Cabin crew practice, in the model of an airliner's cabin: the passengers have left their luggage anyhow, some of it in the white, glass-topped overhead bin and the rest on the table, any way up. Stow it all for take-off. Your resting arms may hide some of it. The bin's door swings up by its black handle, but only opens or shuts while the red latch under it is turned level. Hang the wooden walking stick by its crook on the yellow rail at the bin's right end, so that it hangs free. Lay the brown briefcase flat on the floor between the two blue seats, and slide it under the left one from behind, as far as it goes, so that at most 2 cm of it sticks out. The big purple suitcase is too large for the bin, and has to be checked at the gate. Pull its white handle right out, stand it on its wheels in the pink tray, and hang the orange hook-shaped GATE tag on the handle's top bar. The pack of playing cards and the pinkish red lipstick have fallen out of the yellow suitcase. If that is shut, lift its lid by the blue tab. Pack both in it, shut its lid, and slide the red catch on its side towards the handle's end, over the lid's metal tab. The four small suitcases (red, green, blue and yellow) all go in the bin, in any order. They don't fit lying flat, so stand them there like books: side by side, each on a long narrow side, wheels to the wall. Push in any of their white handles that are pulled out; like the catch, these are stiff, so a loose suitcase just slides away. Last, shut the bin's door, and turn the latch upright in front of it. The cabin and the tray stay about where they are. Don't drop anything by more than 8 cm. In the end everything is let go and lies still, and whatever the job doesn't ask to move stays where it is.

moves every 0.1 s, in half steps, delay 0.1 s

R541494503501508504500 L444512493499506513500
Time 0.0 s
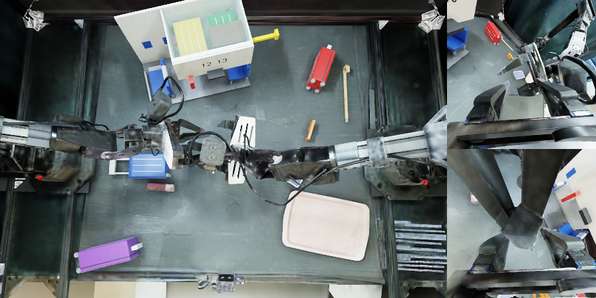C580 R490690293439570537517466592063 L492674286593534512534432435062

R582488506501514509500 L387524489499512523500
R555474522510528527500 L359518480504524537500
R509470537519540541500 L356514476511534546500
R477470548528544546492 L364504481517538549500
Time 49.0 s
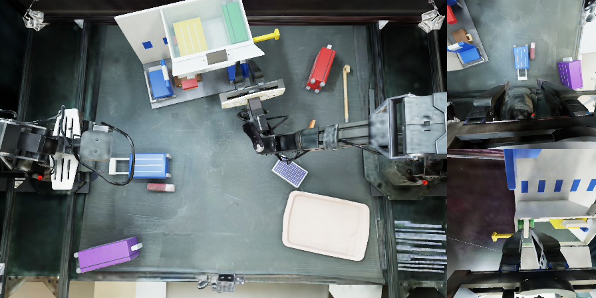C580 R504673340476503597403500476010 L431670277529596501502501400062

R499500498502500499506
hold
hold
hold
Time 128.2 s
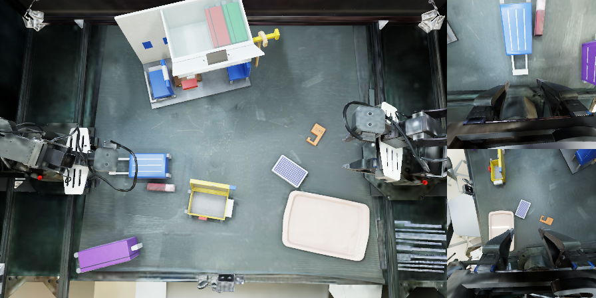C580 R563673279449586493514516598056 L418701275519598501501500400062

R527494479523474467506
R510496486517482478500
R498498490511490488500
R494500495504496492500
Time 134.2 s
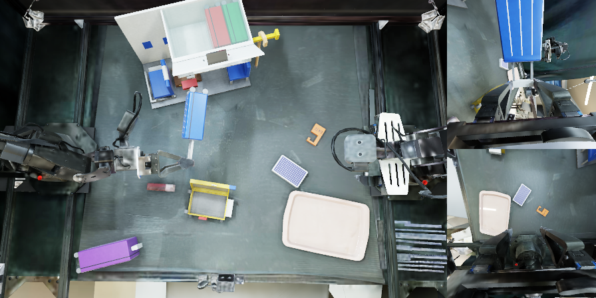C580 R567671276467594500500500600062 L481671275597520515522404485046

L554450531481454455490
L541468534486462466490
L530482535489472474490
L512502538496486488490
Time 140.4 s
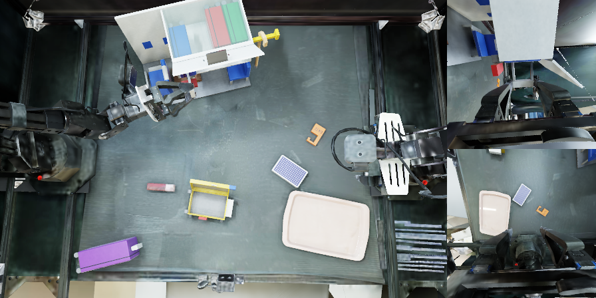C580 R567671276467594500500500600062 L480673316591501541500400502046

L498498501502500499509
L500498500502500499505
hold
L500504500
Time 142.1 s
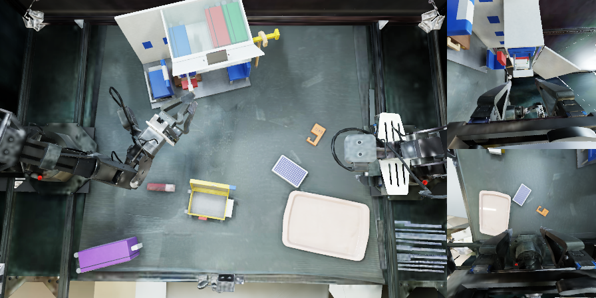C580 R567671276467594500500500600062 L480674311556501583500400501054

L504496492499454498500
L503496490499456498500
L504494492500472497462
L504494492500488497462
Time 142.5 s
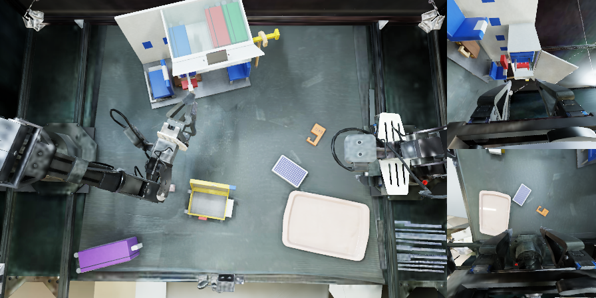C580 R567671276467594500500500600062 L479674312531501595499400501047

L505496494499498498476
L507494493499500498495
L507494493
L507496493
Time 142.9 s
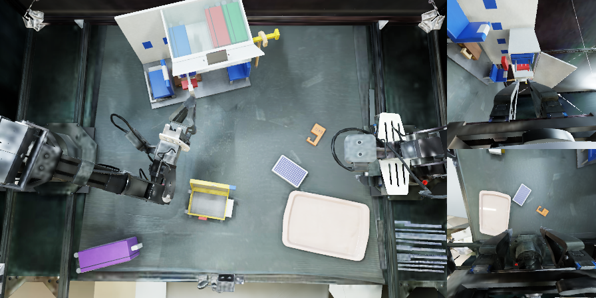C580 R567671276467594500500500600062 L479674311527501596499400501017

L505496494
L499496513
L494498529
L489498544
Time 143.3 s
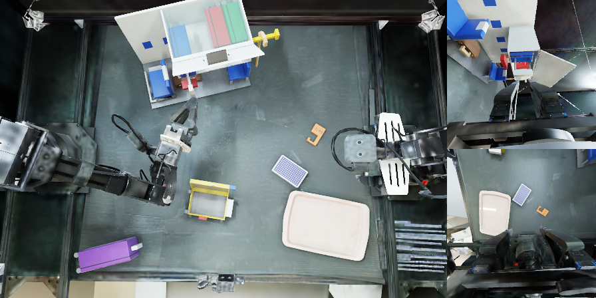C580 R567671276467594500500500600062 L480674311528501596499400501017

L482498554
L480496555
L480496555
L482498551
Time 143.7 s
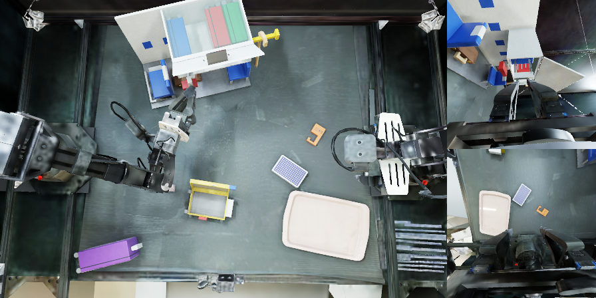C580 R567671276467594500500500600062 L479674319529501596499400501017

L483496546
L481496545
L481498535
L483498532
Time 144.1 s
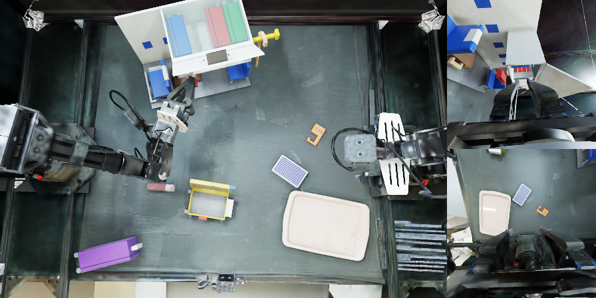C580 R567671276467594500500500600062 L478674324530501595499400501017

L483498532
L483498534
L479496537
L478498535
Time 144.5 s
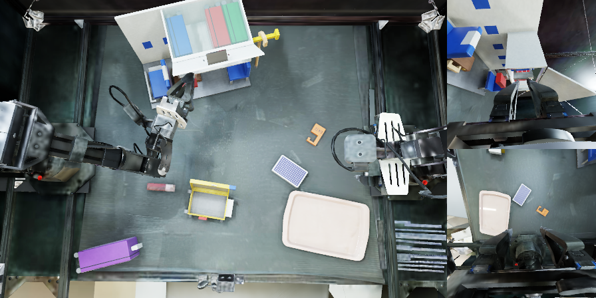C580 R567671276467594500500500600062 L478674326530501595499400501017

L480498531
L484498526
L485498520
L485498518
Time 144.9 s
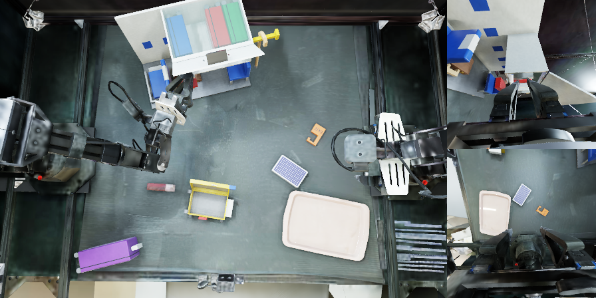C580 R567671276467594500500500600062 L477674328530501595499400501017

L485498518
L485498518
L486498515
L491498509
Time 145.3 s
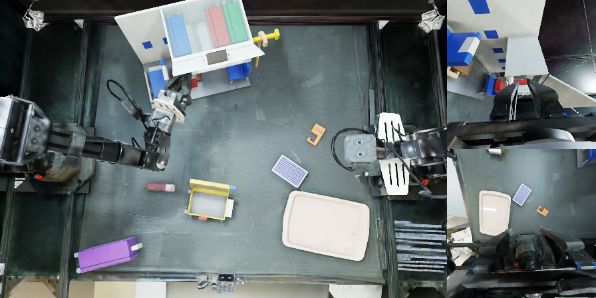C580 R567671276467594500500500600062 L476674329529501596499400501017

L493498507
L494498509
L495498506
L499496491
L502494474503498500500
L515494441504502499500
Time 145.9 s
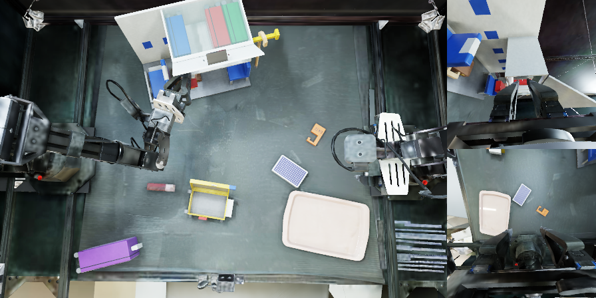C580 R567671276467594500500500600062 L475673329528501596499400501017

L530496410504506499500
L549512409515522511500
L555522429526536523500
L554530455536544531507
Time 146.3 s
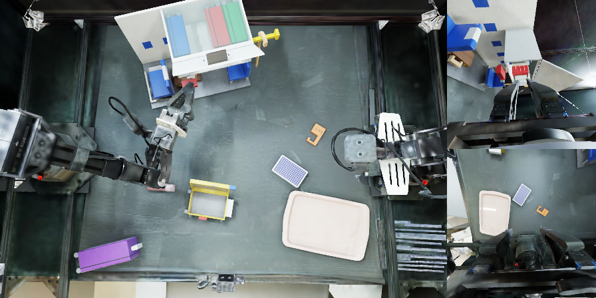C580 R567671276467594500500500600062 L479673319534496594501400495017

L553534460541548534507
L552536463543550536508
L551538464544550538505
L551542462544552538507
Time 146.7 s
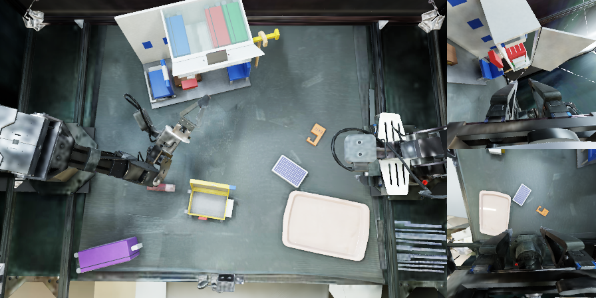C580 R567671276467594500500500600062 L488677314559483579514406470026

L550544460544552538505
L549548458542554539506
L549550458540554540500
L548556457539554541507
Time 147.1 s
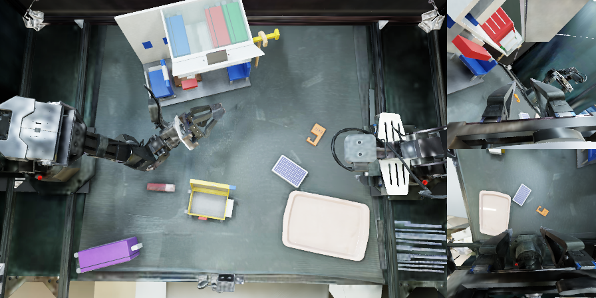C580 R567671276467594500500500600062 L497683309583481552520422441033

L545558453539554541505
L545556449539556541507
L546556448539556541500
L548546449541556537506
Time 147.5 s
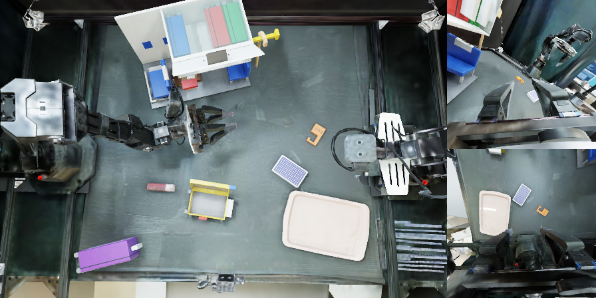C580 R567671276467594500500500600062 L505692304598496521515443419042

L548538449540556533500
L549530451539556531507
L550522453541556530505
L552514456541554527507
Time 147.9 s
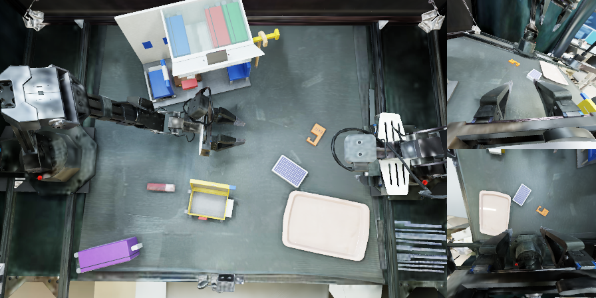C580 R567671276467594500500500600062 L512701297598518489496466406049

L554508455539552524500
L554504452538554522506
L555506454539554521500
L549510455538552520507
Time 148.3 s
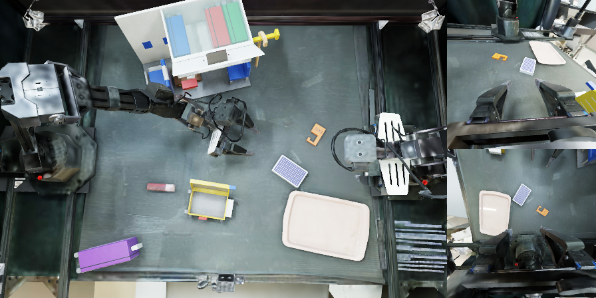C580 R567671276467594500500500600062 L520704290586539466470484406057

L544510454536548516505
L537504459529538509500
L531502468522528504500
L522498475513516501500
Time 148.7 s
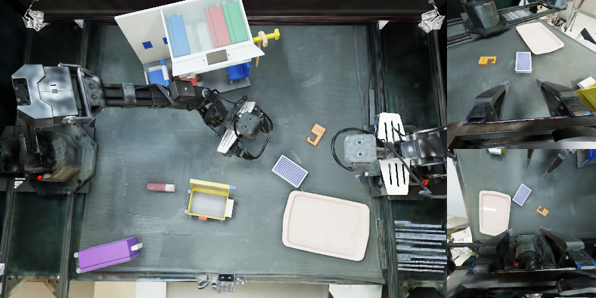C580 R567671276467594500500500600062 L526707286571555456449497414062

L517492478503508498500
L513490481
L513490481
L514488478
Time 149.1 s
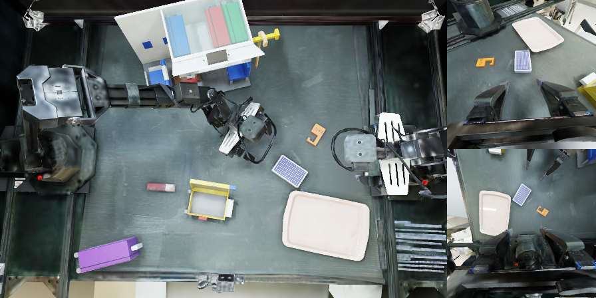C580 R567671276467594500500500600062 L526708286569557455446499416062

L512490479
L510492483
L508494490
L505496497
